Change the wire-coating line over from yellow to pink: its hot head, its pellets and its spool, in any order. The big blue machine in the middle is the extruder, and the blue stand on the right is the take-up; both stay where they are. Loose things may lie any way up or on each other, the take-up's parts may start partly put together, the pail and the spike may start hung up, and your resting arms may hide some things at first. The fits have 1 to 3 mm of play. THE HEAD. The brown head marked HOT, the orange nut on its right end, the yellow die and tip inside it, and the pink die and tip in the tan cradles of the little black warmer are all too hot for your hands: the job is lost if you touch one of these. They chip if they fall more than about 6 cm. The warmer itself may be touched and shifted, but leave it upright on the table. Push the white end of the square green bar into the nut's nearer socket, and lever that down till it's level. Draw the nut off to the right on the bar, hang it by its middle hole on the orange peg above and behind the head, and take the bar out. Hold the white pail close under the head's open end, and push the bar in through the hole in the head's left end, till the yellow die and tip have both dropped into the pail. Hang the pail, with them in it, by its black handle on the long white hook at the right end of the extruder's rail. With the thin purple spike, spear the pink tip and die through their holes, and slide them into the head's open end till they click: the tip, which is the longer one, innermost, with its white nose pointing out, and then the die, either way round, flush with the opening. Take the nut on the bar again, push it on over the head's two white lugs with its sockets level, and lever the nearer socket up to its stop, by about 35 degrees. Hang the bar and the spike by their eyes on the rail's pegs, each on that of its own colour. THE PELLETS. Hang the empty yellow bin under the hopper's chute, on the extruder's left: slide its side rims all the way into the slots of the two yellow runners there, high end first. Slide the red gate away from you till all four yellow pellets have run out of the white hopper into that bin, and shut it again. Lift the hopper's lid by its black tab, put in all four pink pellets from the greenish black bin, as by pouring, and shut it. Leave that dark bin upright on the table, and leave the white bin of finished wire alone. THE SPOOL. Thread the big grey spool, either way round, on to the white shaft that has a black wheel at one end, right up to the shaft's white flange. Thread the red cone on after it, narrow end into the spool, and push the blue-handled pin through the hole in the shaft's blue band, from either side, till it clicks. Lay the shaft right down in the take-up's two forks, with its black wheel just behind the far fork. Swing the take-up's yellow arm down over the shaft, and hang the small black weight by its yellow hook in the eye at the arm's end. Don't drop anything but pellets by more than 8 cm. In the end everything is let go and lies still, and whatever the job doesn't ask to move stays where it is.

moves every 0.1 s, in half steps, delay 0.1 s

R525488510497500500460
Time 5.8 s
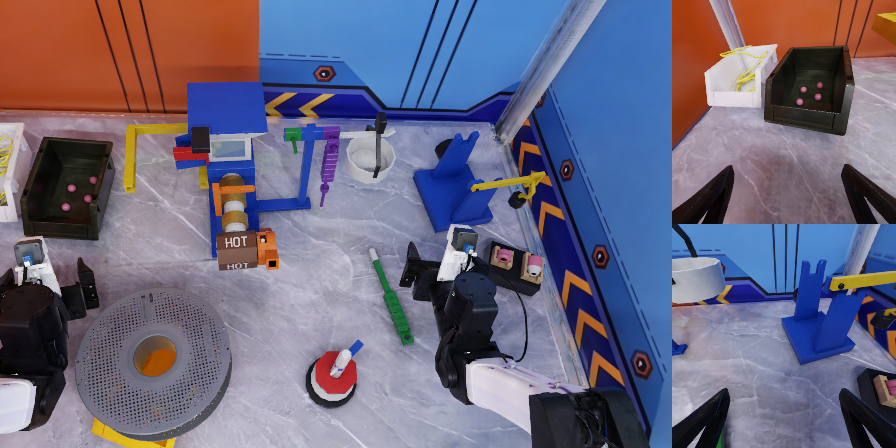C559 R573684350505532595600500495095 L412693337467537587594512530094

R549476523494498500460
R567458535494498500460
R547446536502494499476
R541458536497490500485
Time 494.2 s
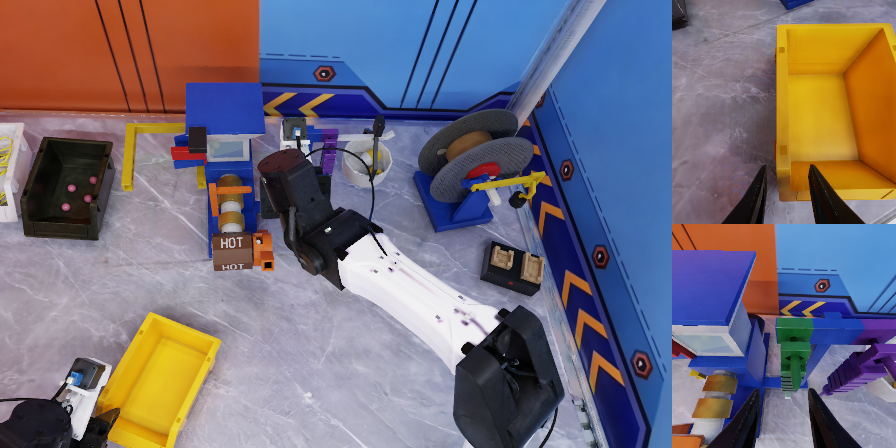C559 R507661368489550586599499513041 L446694284523575562594500465037

R509490487 L499504511
R505488493 L499500508
R503496497 L500502506
L500504503
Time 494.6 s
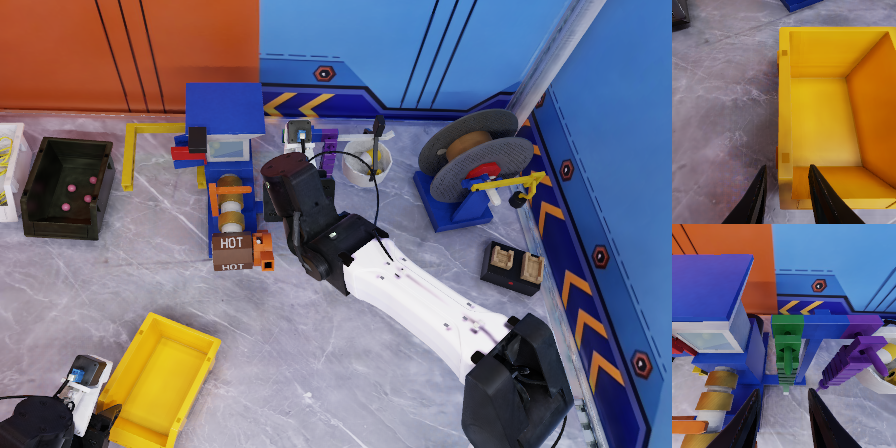C559 R507659367489549586599501512041 L446694285523575563594499466037

R502506499 L498504501
hold
hold
hold
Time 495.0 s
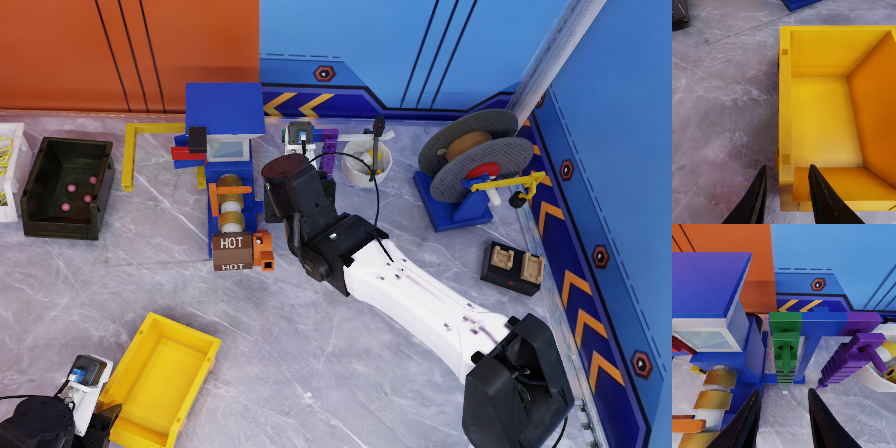C559 R508660366489550586599500512041 L446695285523575563594500466037

hold
L500498500500500500464
L500498500500500500464
L500498500500500500485
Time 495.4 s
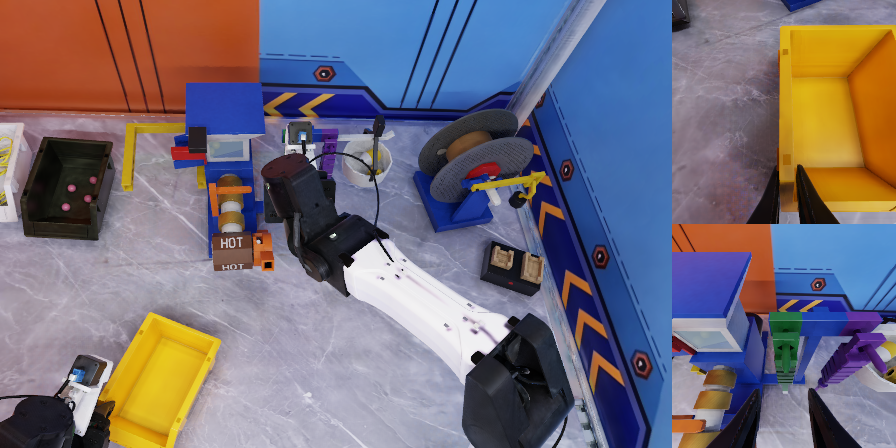C559 R508660366489550586599500512041 L446695285523574563594500465011

L500500500500500500490
L500500500500500500490
L500500500500500500490
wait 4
L497458500
L496416498
L491416511503492497490
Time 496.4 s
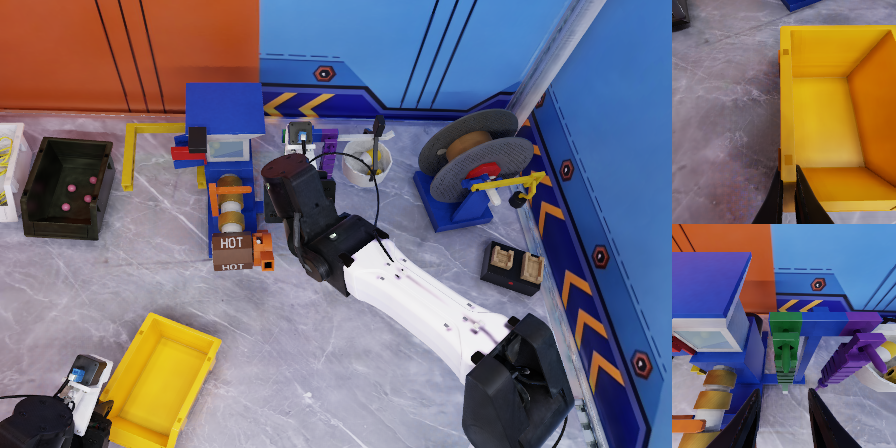C559 R508660366489550586599500512041 L445692285522576562594500466011

L490432528508484493490
L482472531505478493490
L482482537503474492490
L480474562508464491490
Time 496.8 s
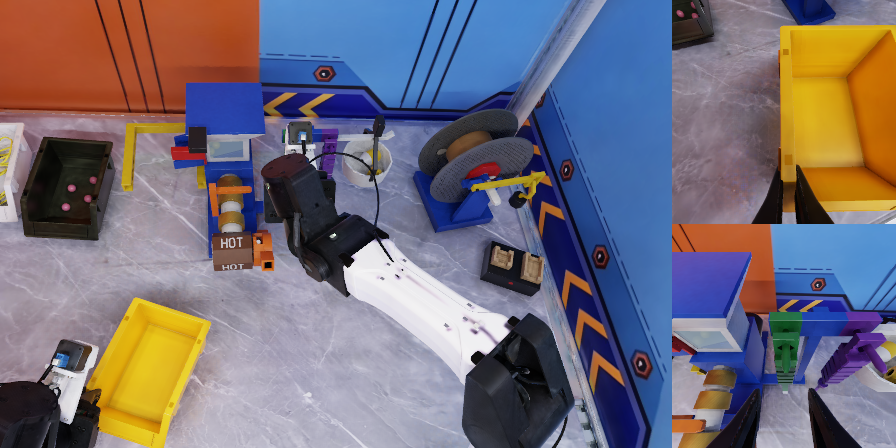C559 R508660366489550586599500512041 L442687288517576563596500474011

L478470585513456491490
L483466578515462493490
L502454588519466491490
L518444601523468490490
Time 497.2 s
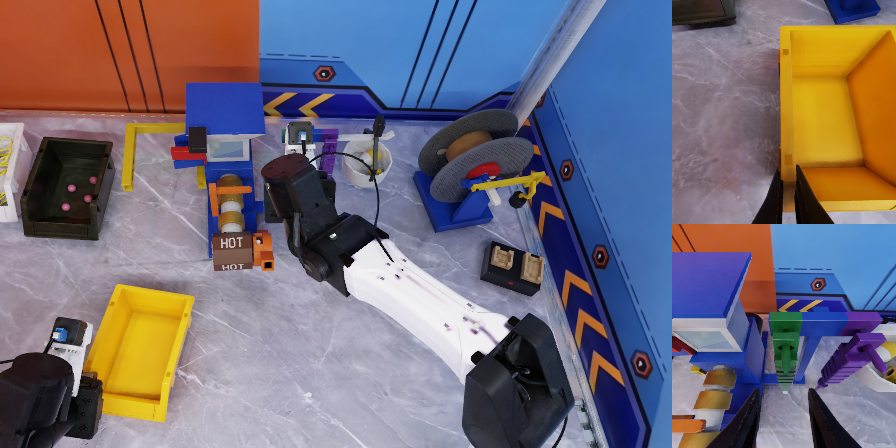C559 R508660366489550586599500512041 L439689296505578562600500491011

L528446608523468490490
L535454610522470492490
L536454606523470490490
L537450603523472490490
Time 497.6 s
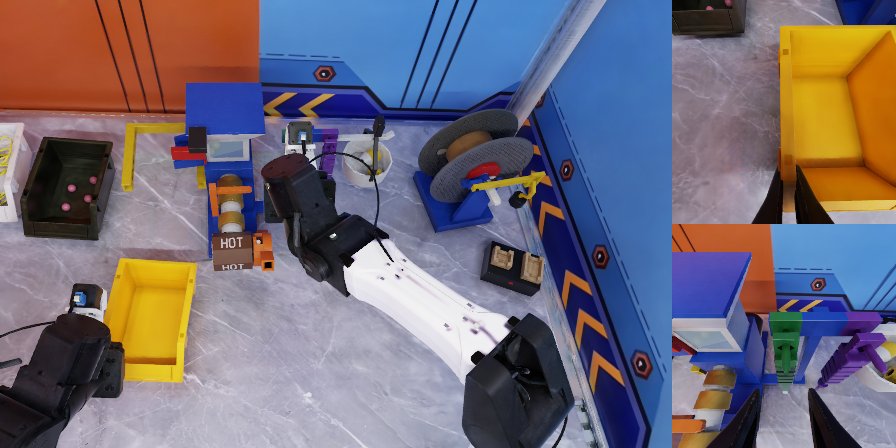C559 R508660366489550586599500512041 L443691307498580561600501501011

L527450583523476490490
L515458572520480493490
L505466564517482496490
L503470561515484495490
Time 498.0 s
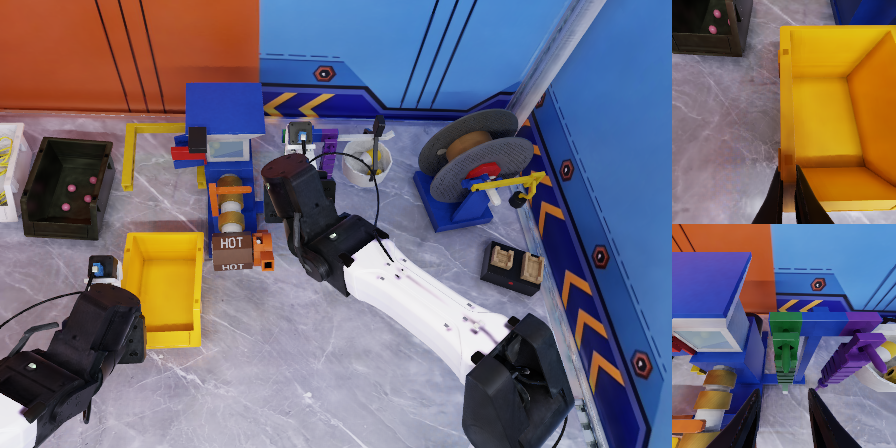C559 R508660366489550586599500512041 L447689317495578563600500507011

L503470558513486497490
L500466545515488495490
L500468543513490497490
L497470539513492497490
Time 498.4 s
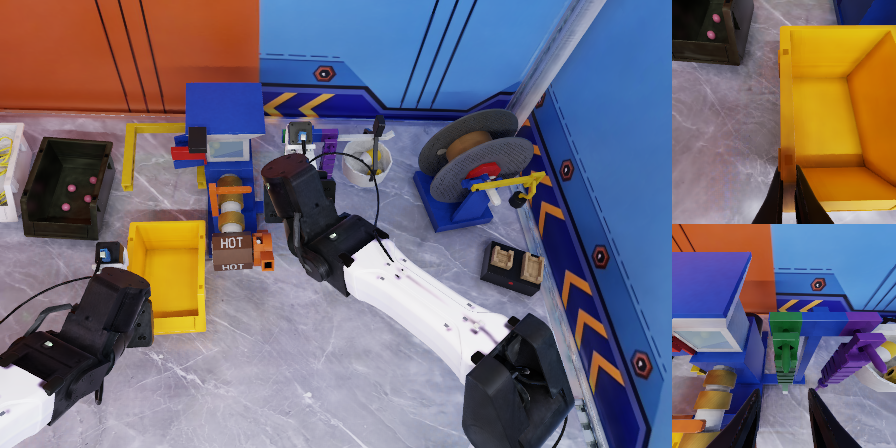C559 R508660366489550586599500512041 L447690321494577563600500510011

L497474539511494498490
L497474539511496498490
L500474540510498496490
L504472539510498496490
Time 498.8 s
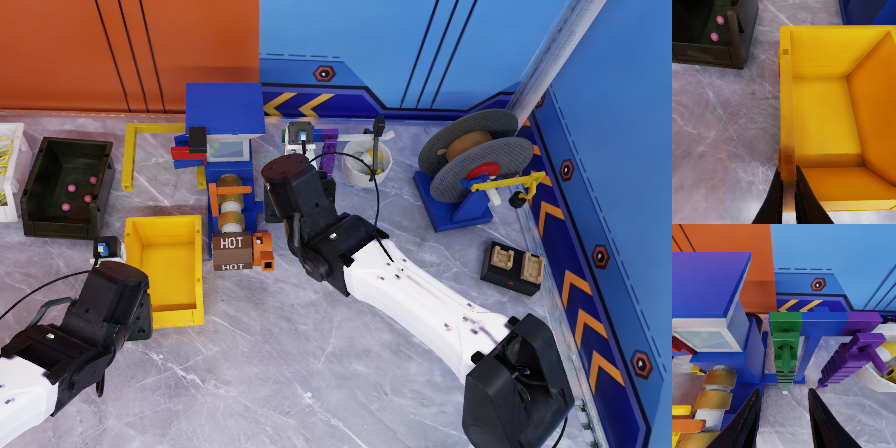C559 R508660366489550586599500512041 L445691324492578563599500512011

L508470533510500496490
L511470528510500496490
L510472523510500496490
L508472522510500496490
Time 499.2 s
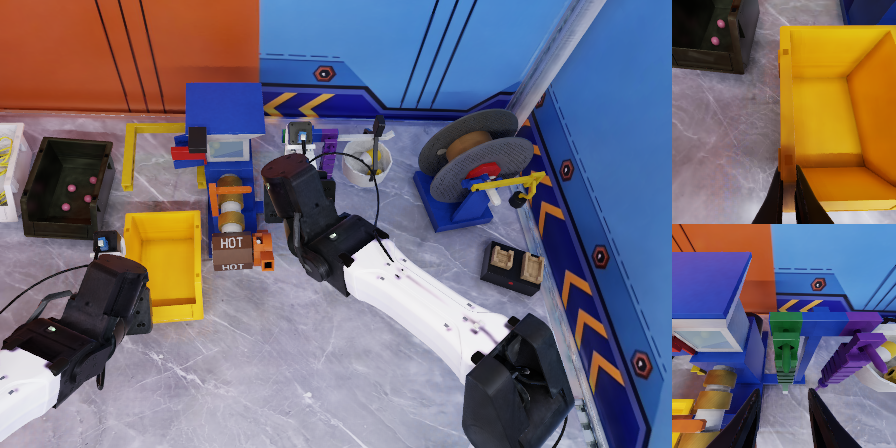C559 R508660366489550586599500512041 L445690325492577563599500512011

L508472522510500496490
L507474520510500496490
L507476518509498498490
L505484512506498498490
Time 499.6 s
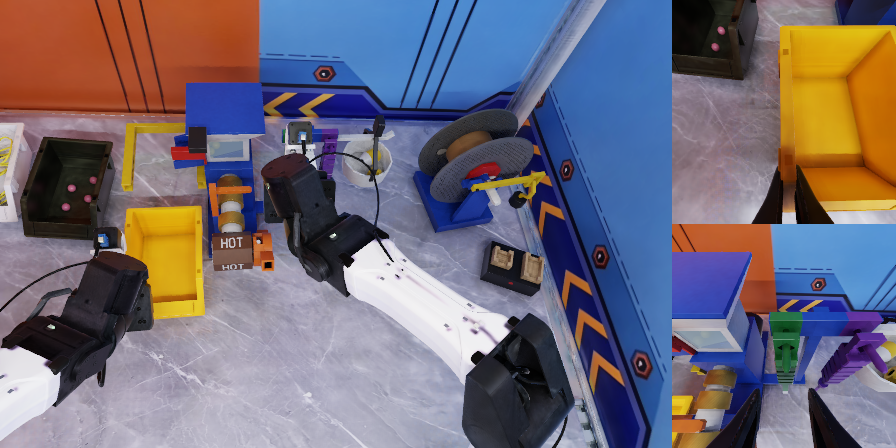C559 R508660366489550586599500512041 L446688327493576565599499512011

L502492506
hold
hold
hold
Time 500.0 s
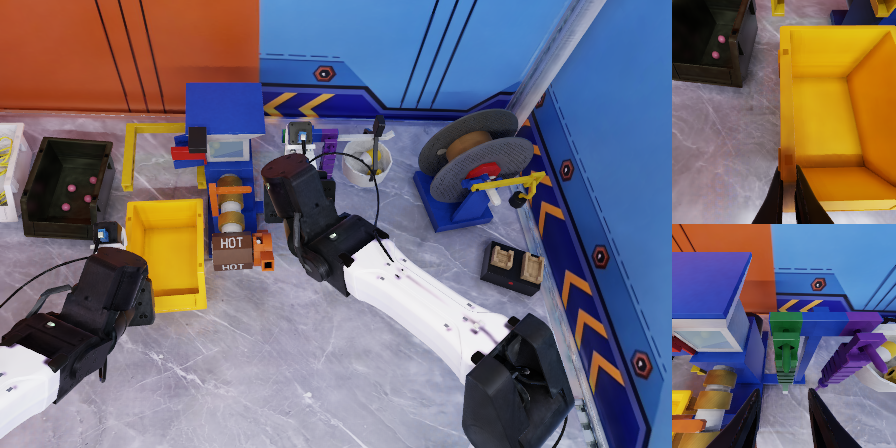C559 R508660366489550586599500512041 L447687328493575566599498512011

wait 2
L495498510
L493496517
L493494519501500502490
L492494518
L493496517
L497498518
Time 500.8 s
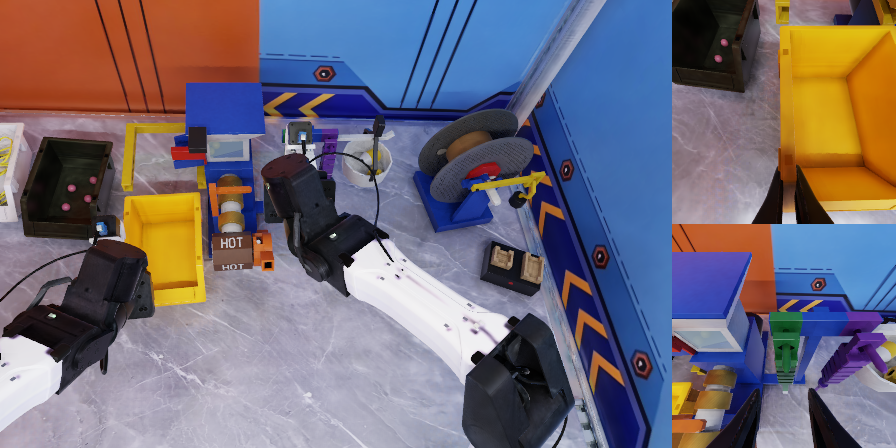C559 R508660366489550586599500512042 L446686331492575566599498514011

L499498520
L502498517
L502498511502506499490
L505498506502506499490
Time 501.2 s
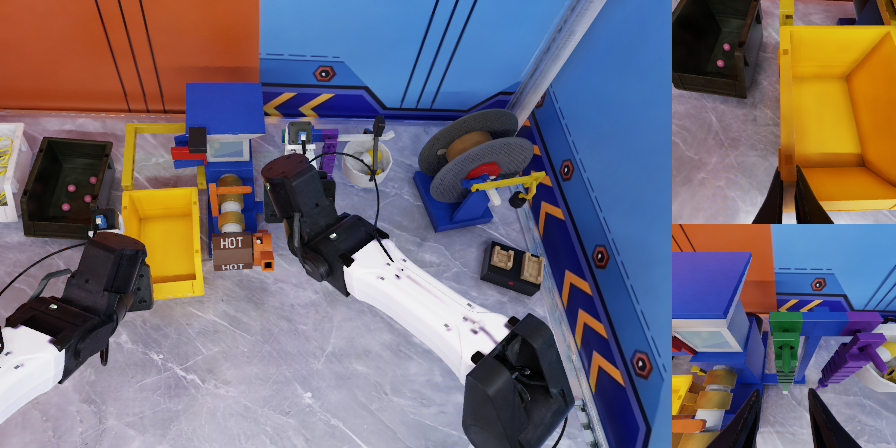C559 R508660366489550586599500512042 L445686334491574566599499515011

L505498503500506497490
L506500500499506498490
L506500500499506498490
hold
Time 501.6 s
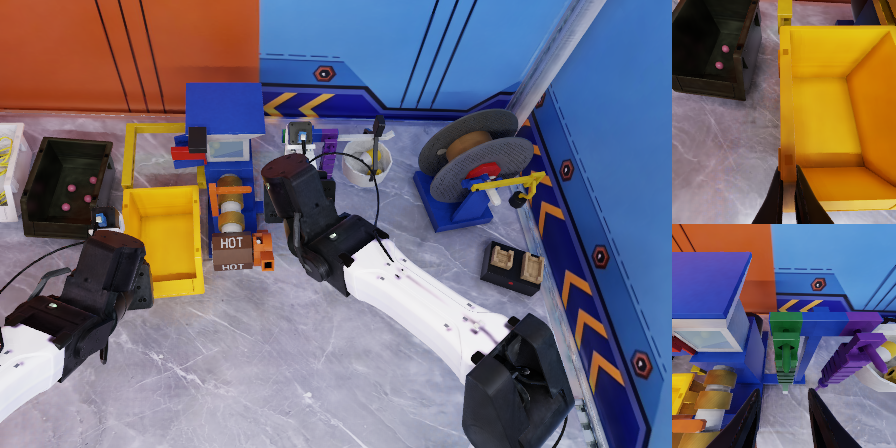C559 R508660366489550586599500512042 L445686334492574566599498513011

hold
hold
hold
hold
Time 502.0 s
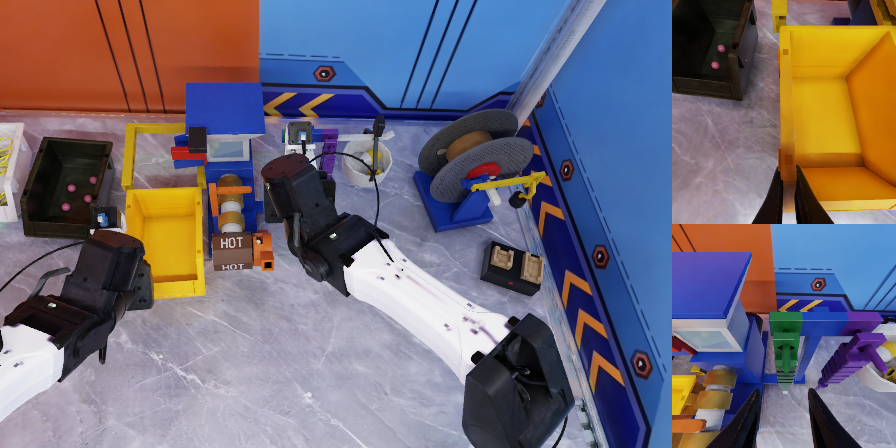C559 R508660366489550586599500512042 L446686334494575566599498512010

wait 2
L504488489503498500490
L507476478504496502490
L506476479
L500480482
L491494489500494503490
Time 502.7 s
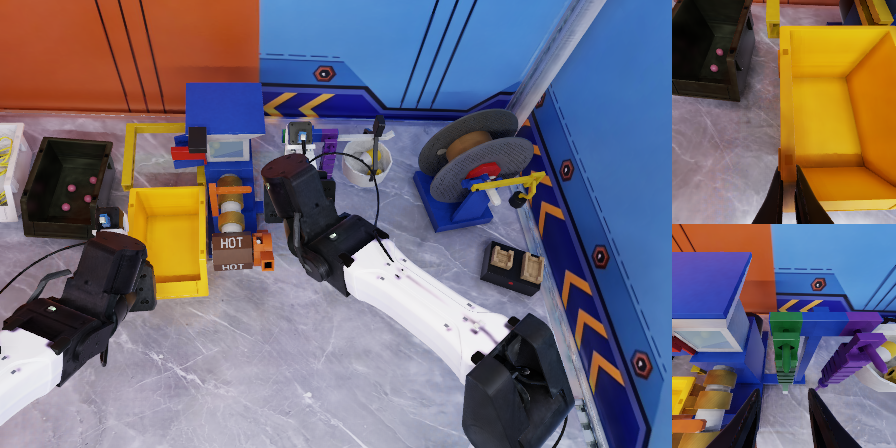C559 R508660366489550586599500512042 L447684333495573568599497511010

L488506495497494503490
L486510499
L489514502497498503490
L488516505
L493514504
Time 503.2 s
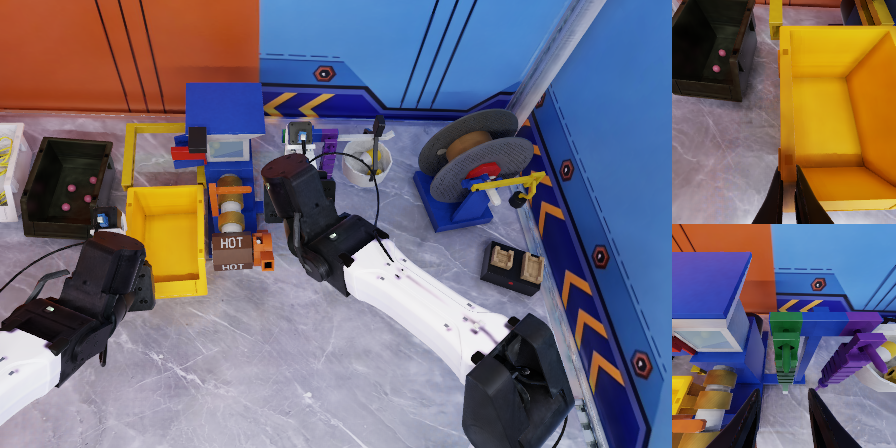C559 R508660366489550586599500512042 L446685333493574567599498512010

L497510500
L502506499
L500506497
L500508497
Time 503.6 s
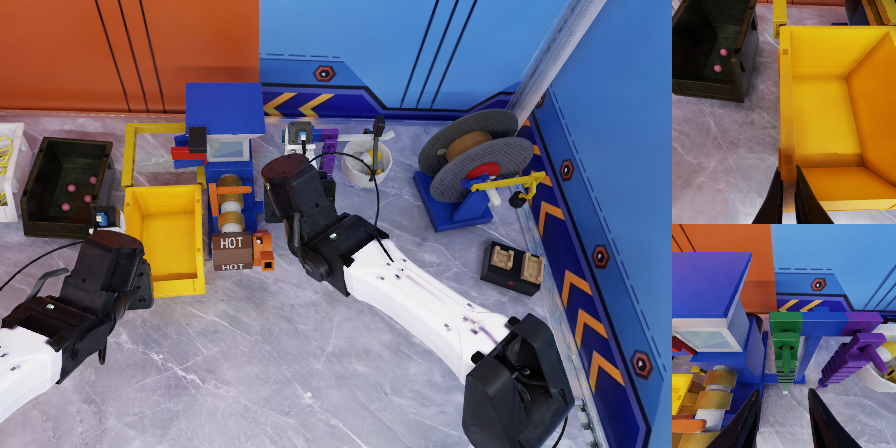C559 R508660366489550586599500512042 L446685334493574567599498512010

L500508497
L500508497
L499508496
L499508496
L499508496
L499508496
L499508496
L499506496
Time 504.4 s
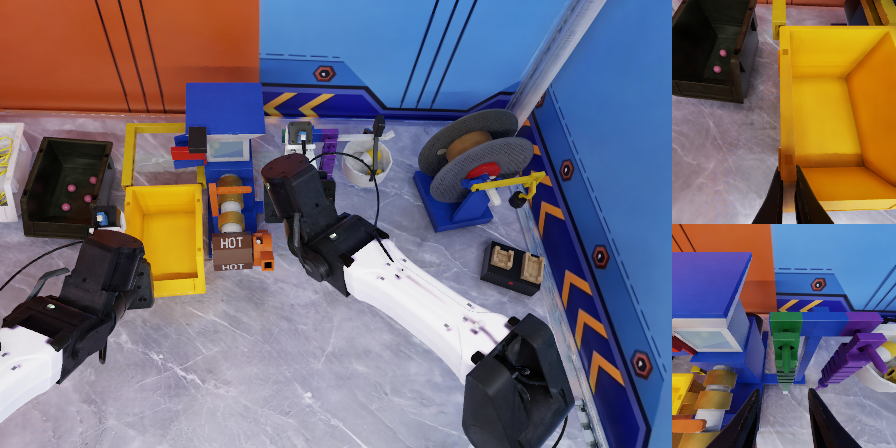C559 R508660366489550586599500512042 L446685334493574567599498512010

L499506496
L500504497
hold
hold
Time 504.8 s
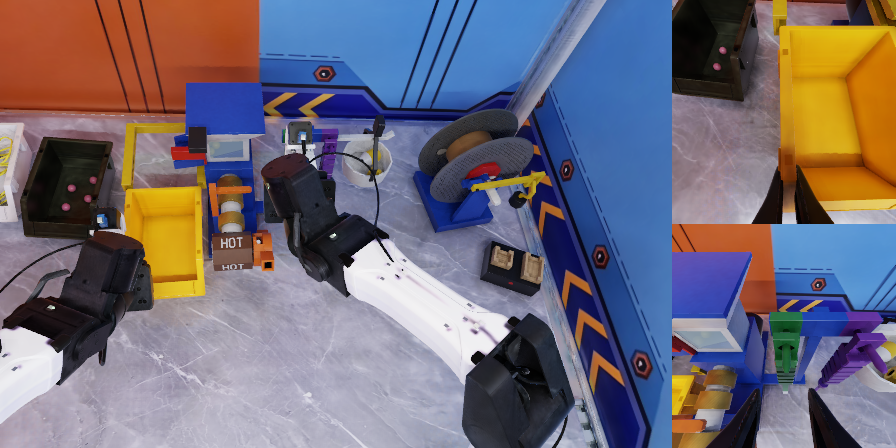C559 R508660366489550586599500512042 L445686333493574567599498512010

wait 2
L506494489499500498490
L513490481497500497490
L513488475
L510486475496500495490
L503484482
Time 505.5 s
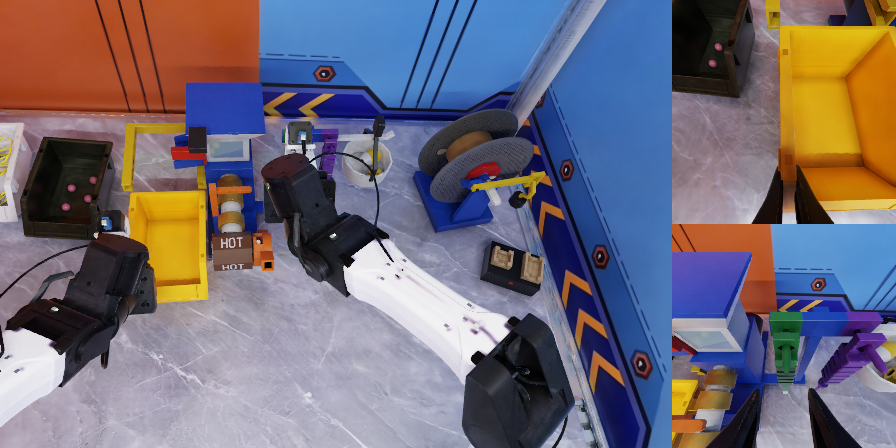C559 R508660366489550586599500512042 L448686332495575566599498510010

L497486487
L495490494500496497490
L493492501
L490492506503496500490
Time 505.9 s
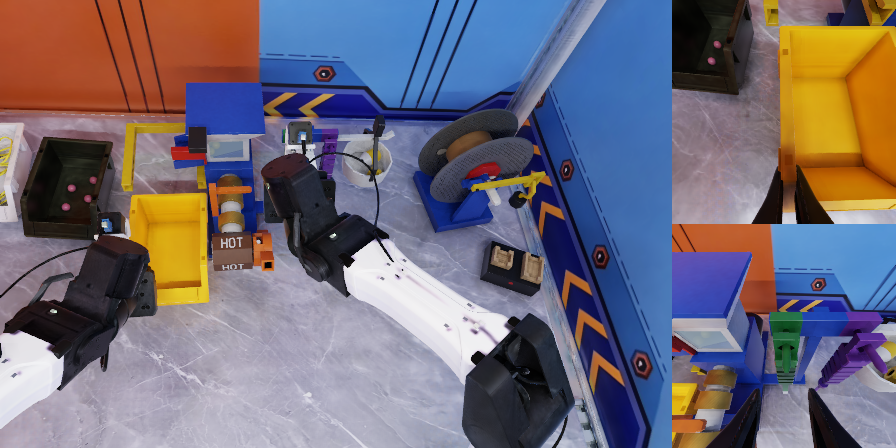C559 R508660366489550586599500512042 L447686331495575566599498511010

L489494509
L486496515
L488496513
L494498511
L498494507
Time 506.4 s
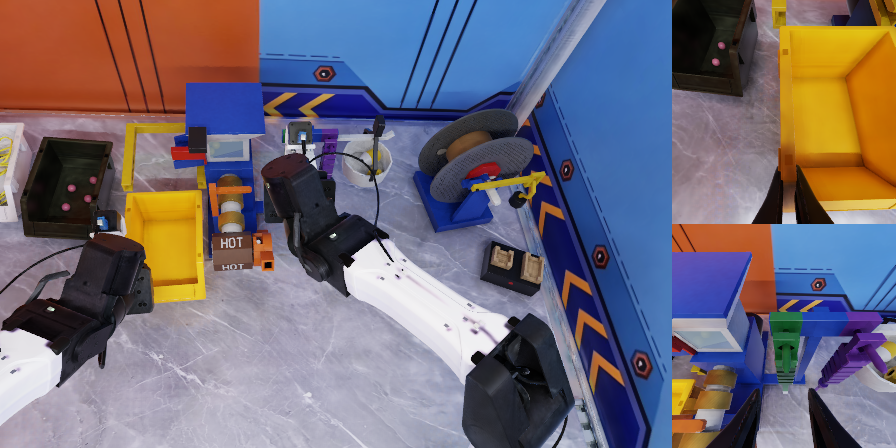C559 R508660366489550586599500512042 L446686332494575566599498512010

L500492506
L500494506
L500494506
L498494504
L498494504
L500494503
L501494504
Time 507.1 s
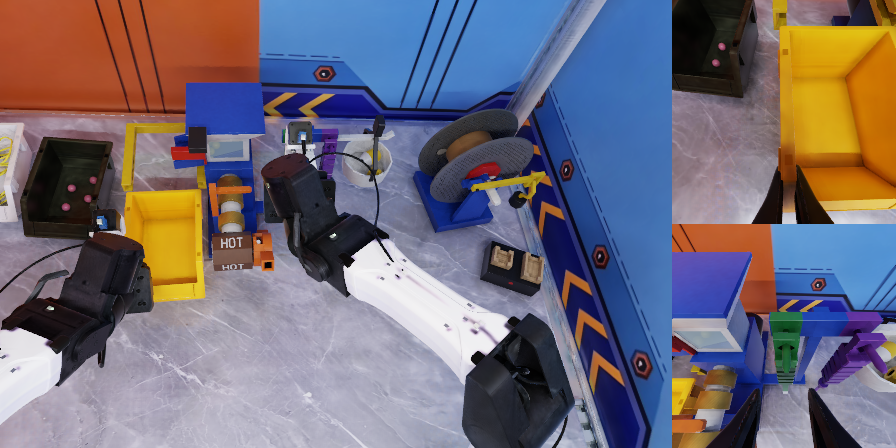C559 R508660366489550586599500512042 L446686333494575566599498512010

L503494503
L503494503
L503494503
L503494503
L501494502
L501496502
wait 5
L500500503
L498500507
L498500510
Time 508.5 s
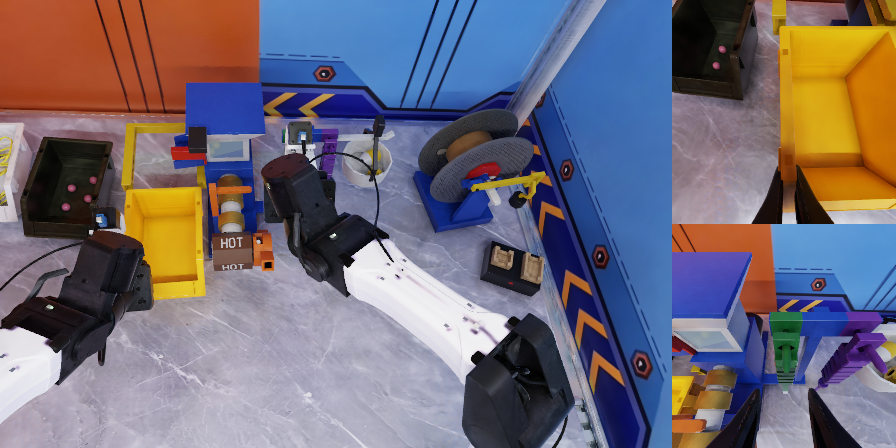C559 R508660366489550586599500512042 L446685333494574567599497512010

L498504513
L495504512
L495504512
L495500515
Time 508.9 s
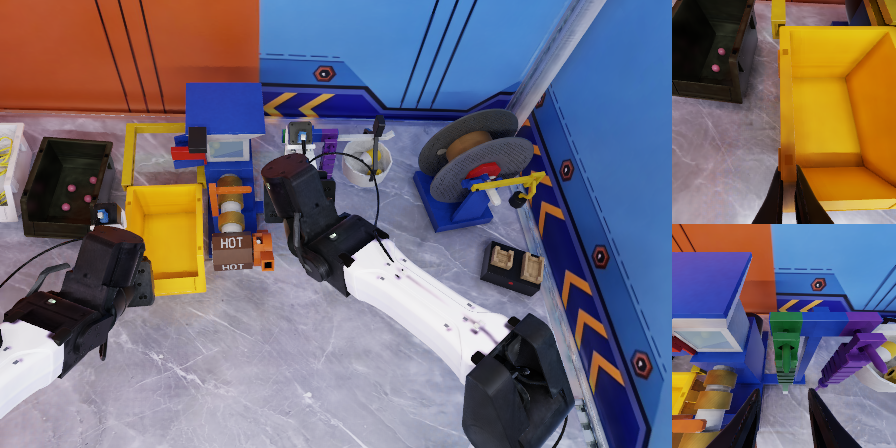C559 R508660366489550586599500512042 L446685335494575566599498512011

L497500518
L496500517
L497500518
L497498518
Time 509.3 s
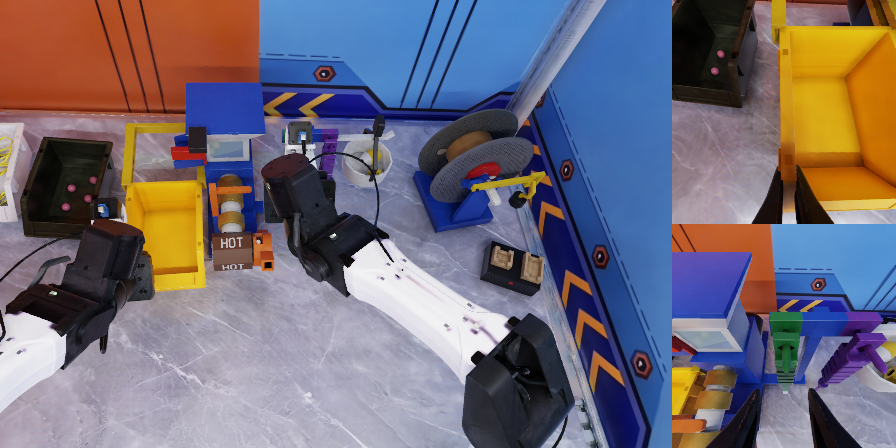C559 R508660366489550586599500512042 L445685337494575566599498512011

L497500521
L497498521
L497498521
L496498520
